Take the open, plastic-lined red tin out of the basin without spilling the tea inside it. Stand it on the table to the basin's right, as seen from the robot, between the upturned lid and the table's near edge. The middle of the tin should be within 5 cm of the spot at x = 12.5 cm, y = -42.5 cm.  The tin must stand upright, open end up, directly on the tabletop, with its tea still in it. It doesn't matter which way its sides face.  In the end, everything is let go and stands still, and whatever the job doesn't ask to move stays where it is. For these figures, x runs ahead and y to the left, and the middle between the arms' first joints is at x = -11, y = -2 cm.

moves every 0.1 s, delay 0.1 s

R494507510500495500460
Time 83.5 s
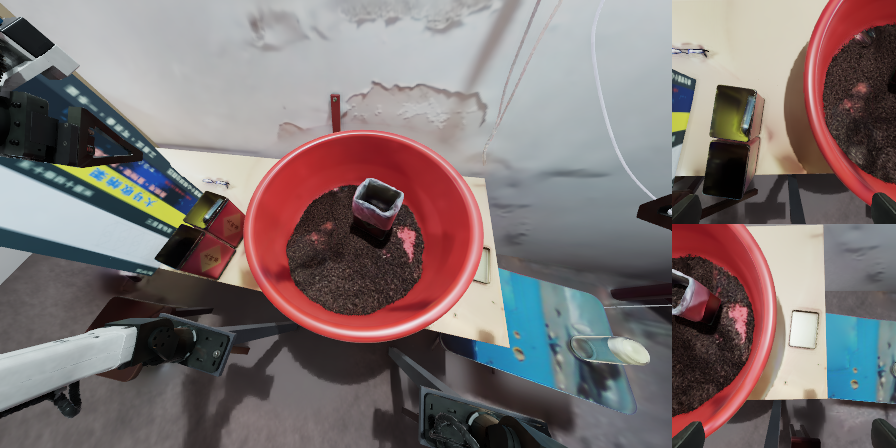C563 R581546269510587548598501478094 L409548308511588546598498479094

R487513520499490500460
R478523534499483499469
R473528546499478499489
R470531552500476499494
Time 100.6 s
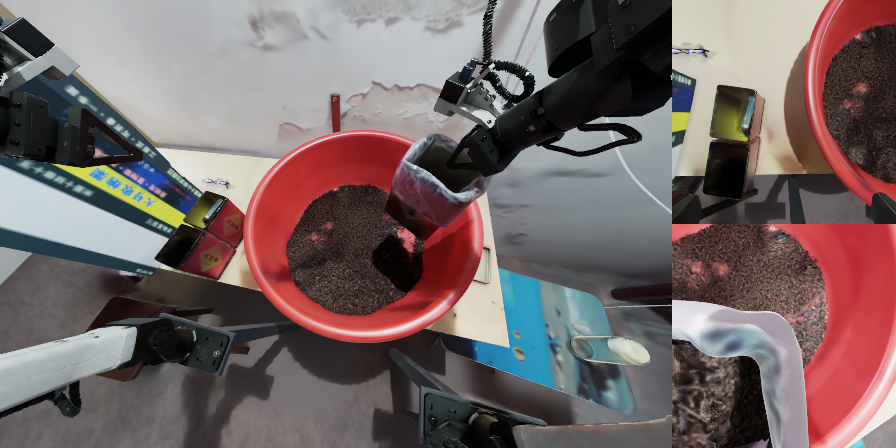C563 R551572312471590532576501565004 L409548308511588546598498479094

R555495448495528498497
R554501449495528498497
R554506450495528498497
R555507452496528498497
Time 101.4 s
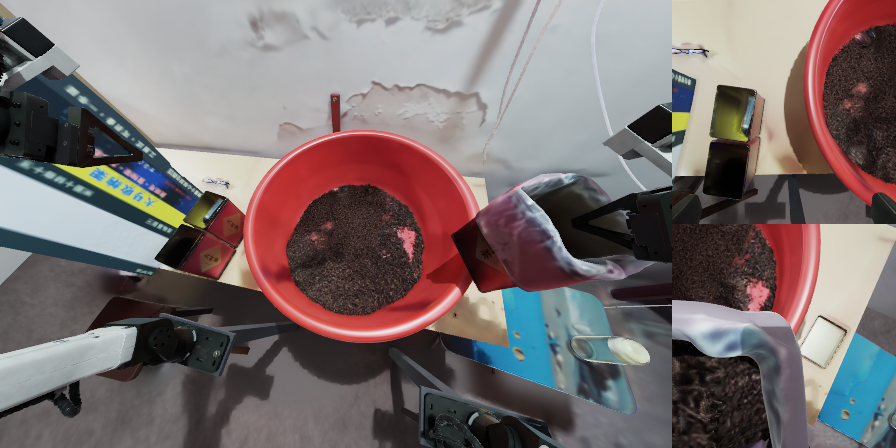C563 R582567277491591541599503516004 L409548308511588546598498479094

R550510451496520499497
R547513450495516500497
R537522459495510501497
R528530468496505501497
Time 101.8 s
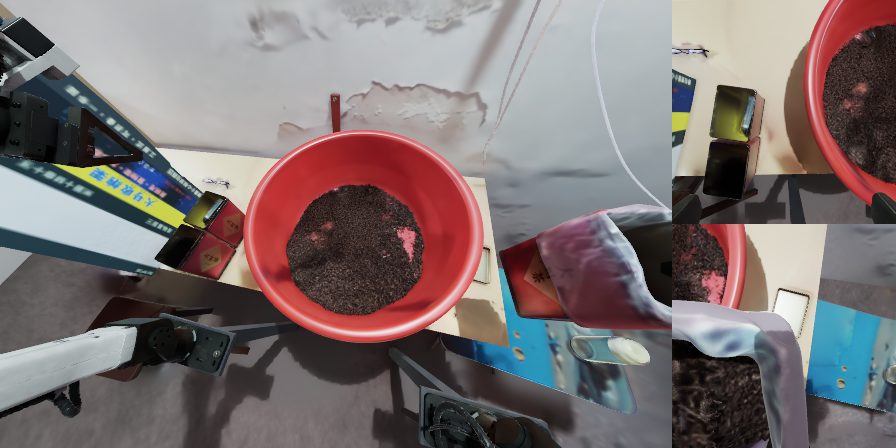C563 R601569258505591541599500487004 L409548308511588546598498479094

R515547482497500502497
R511556493
R509564502
R510567507502498497497
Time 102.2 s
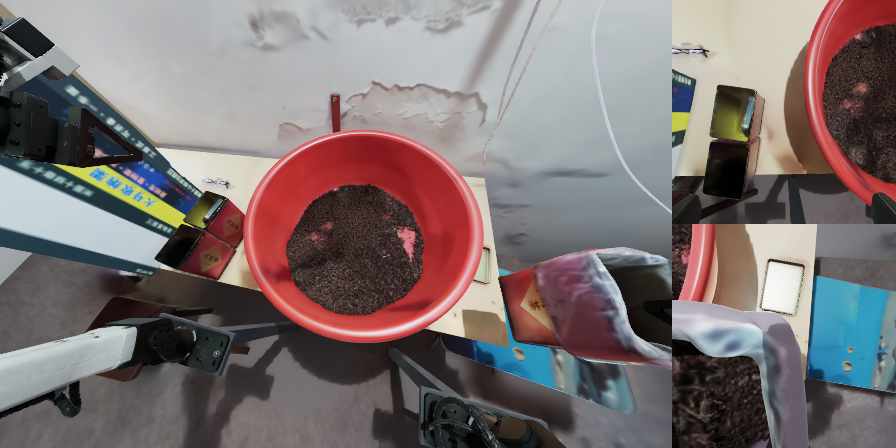C563 R601583252501593537599505486004 L409548308511588546598498479094

R512567510503499495497
R513566511503499495497
R514564512503499495497
R515566512502499496497
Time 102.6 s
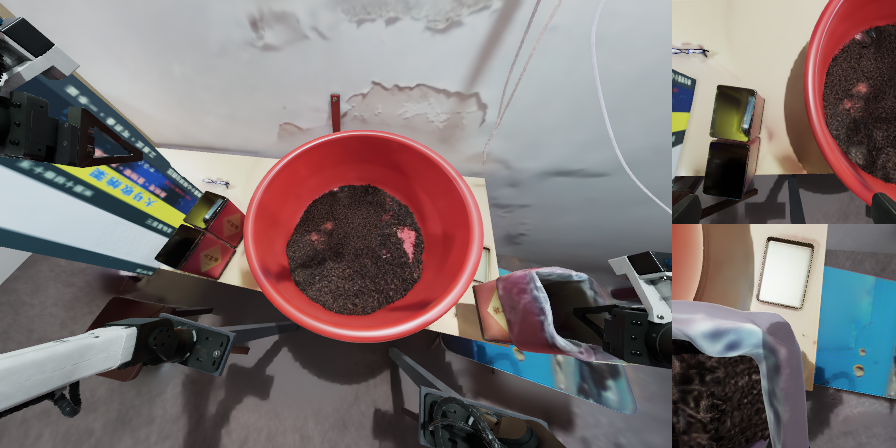C563 R600607251501593538599504486004 L409548308511588546598498479094

R513563511502499497497
R511558510501499497497
R511547509502499497497
R510541509502499497497
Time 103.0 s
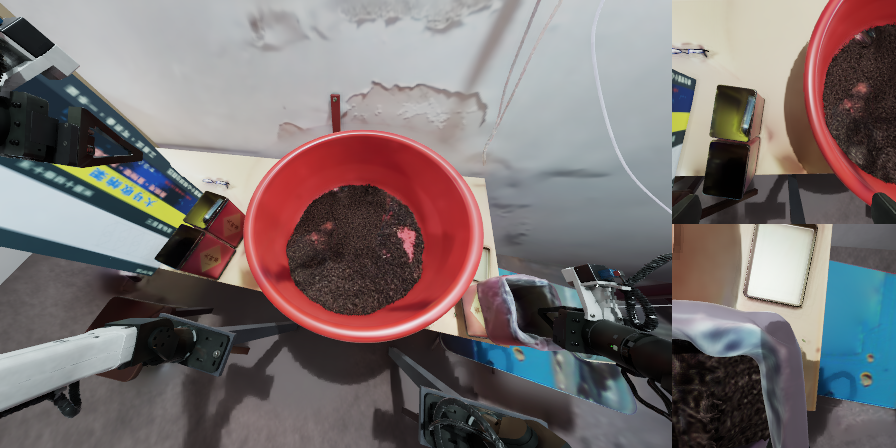C563 R601623252501592538599504486004 L409548308511588546598498479094

R508532507
R505527506
R503519504
R501515502
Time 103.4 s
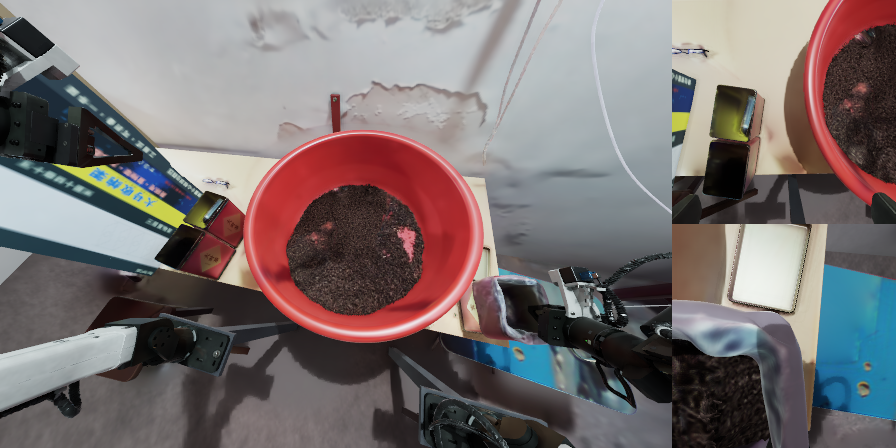C563 R603630253505591540599501487004 L409548308511588546598498479094

R498513500
R496514499497499503497
R495515498497500503497
R495515498497500503497
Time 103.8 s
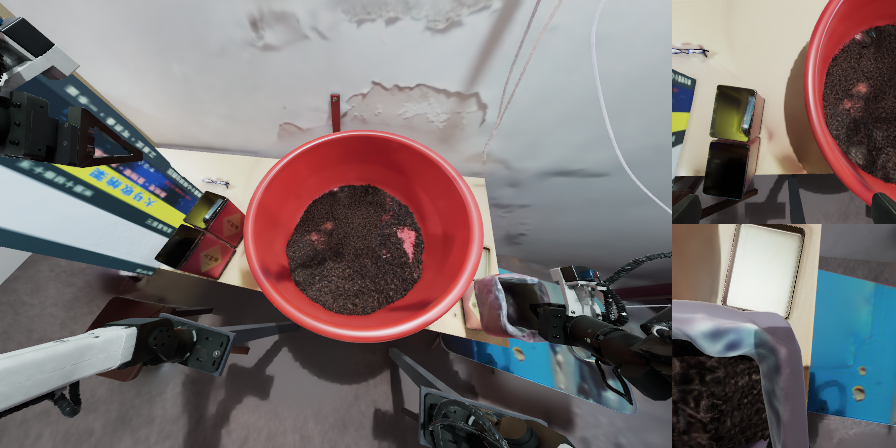C563 R604631254506591542599499487004 L409548308511588546598498479094

R495513498497500503497
R496508498498500502497
R499503499
hold
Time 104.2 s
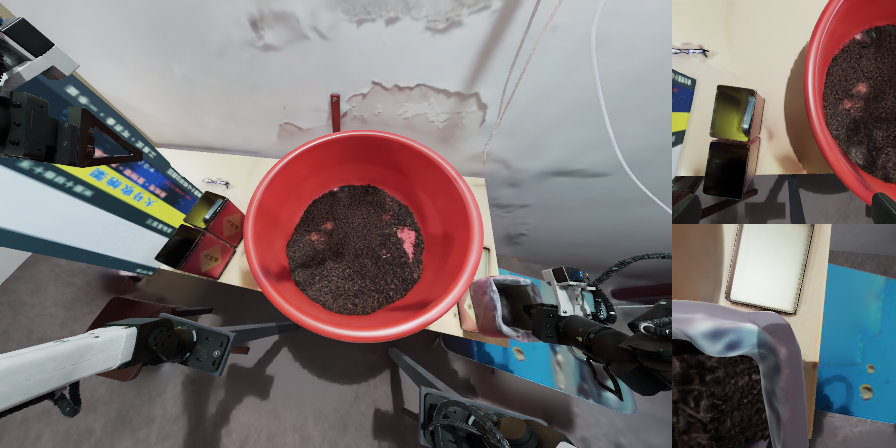C563 R603634254504592540599502487004 L409548308511588546598498479094

hold
R499502499
R499501498
R500501498
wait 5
R500501499499500500540
R499501499499500500540
R499501499499500500527
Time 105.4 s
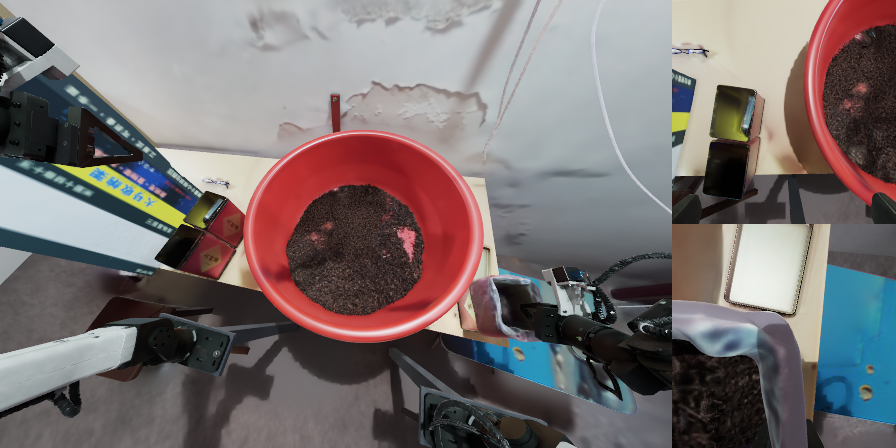C563 R603634254504591540599502487029 L409548308511588546598498479094

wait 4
R499488492
R498474486
R498454483
R499439482
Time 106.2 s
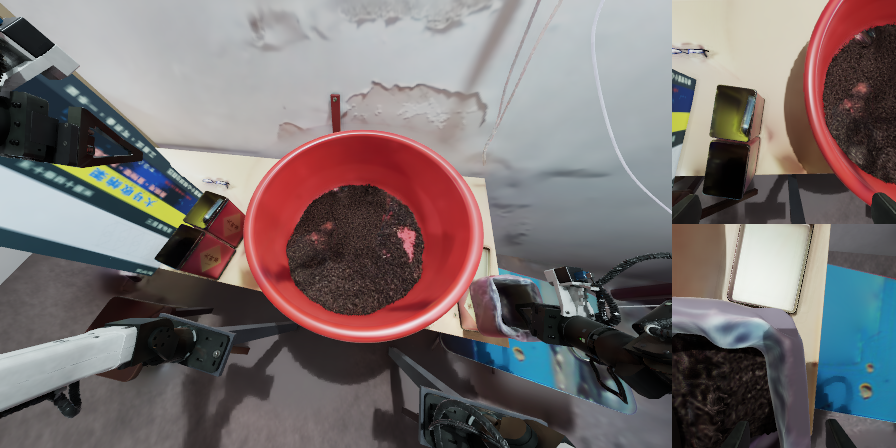C563 R602630253504591540599501487043 L409548308511588546598498479094

R499435487
R496437490498499503500
R491449491497498505500
R489458490497499506500
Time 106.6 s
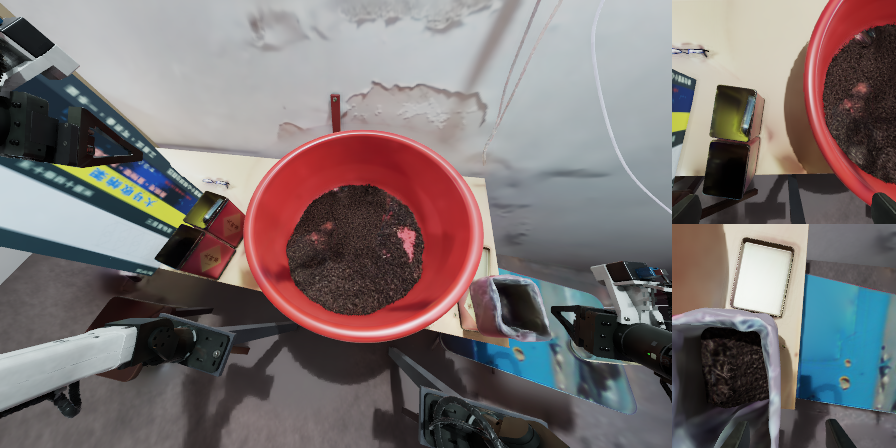C563 R605609251508591541599498486043 L409548308511588546598498479094

R489474490498499505500
R491484492499499504500
R494489493
R498489496
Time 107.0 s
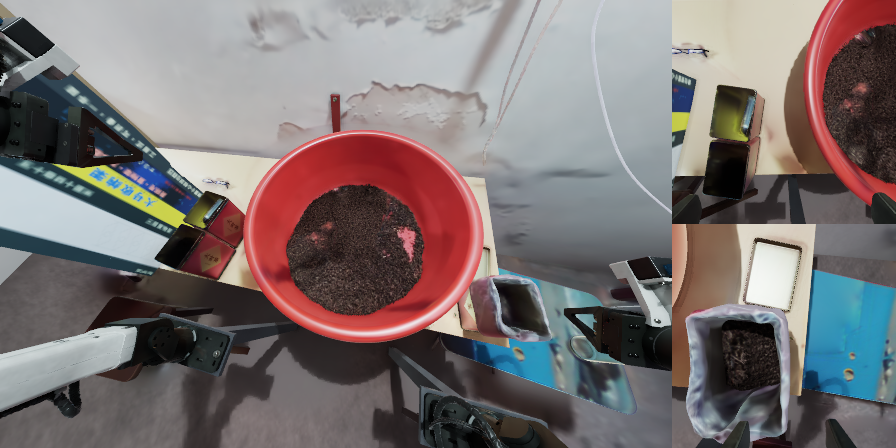C563 R602606250503592539599502487043 L409548308511588546598498479094

R501488498
R502488499
R502489500
R501492500
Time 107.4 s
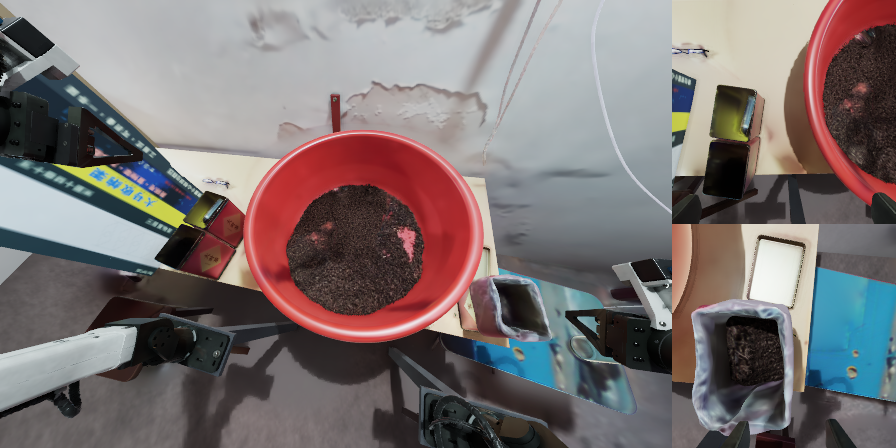C563 R603604249503592539599502487043 L409548308511588546598498479094

R500496500
hold
hold
hold
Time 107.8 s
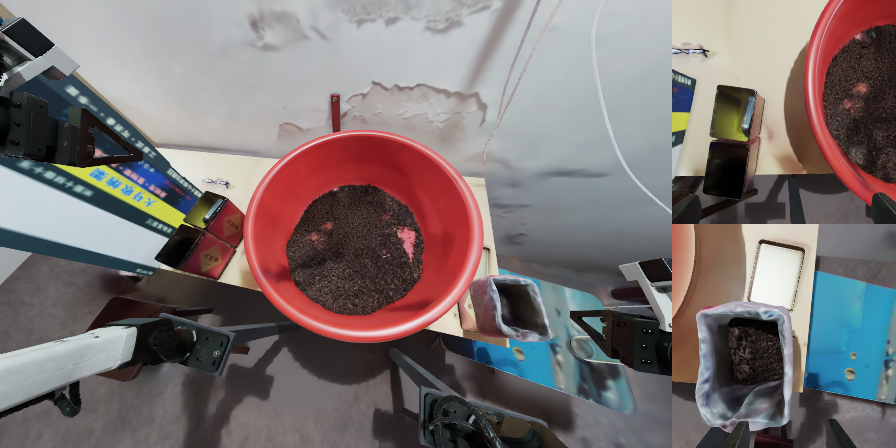C563 R602603249503592540599502488043 L409548308511588546598498479094

hold
hold
hold
hold
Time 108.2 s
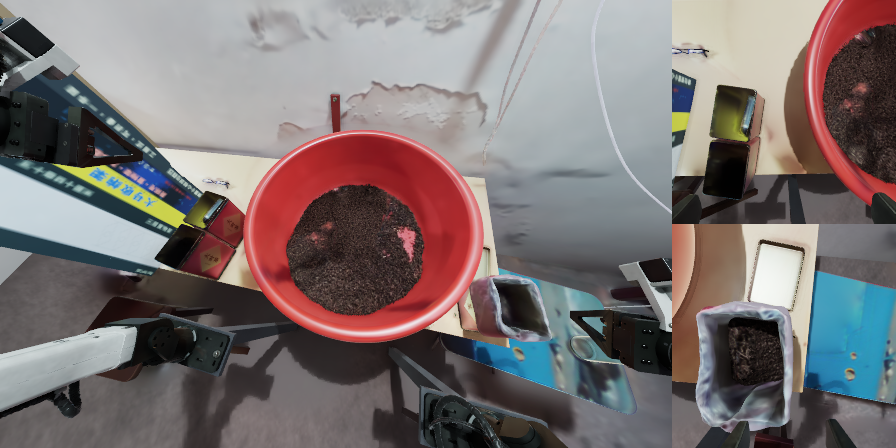C563 R602603249503592540599502488043 L409548308511588546598498479094

hold
hold
hold
hold
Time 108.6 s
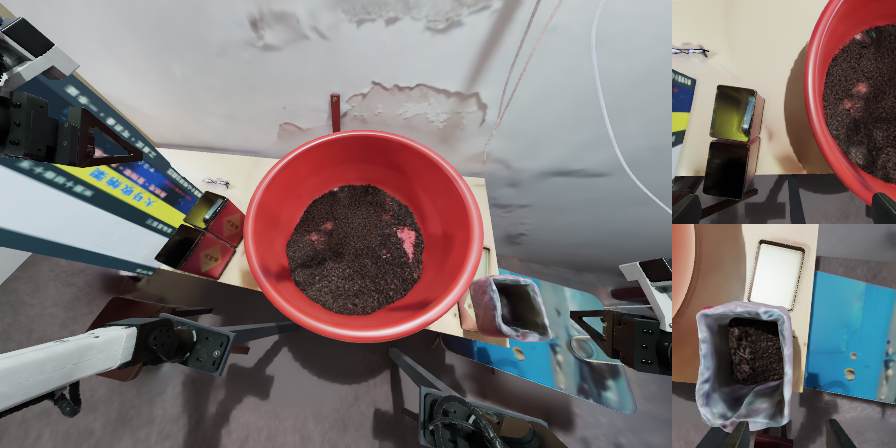C563 R602603249503592540599502488043 L409548308511588546598498479094

hold
hold
hold
hold
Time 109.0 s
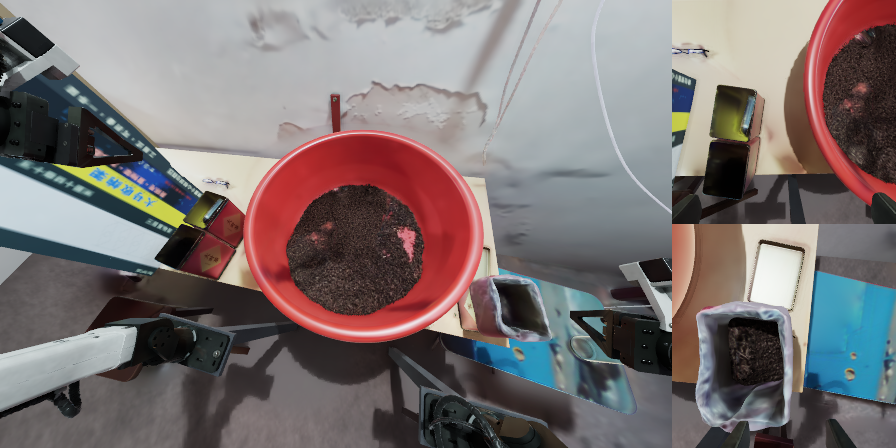C563 R602603249503592540599502488043 L409548308511588546598498479094

done
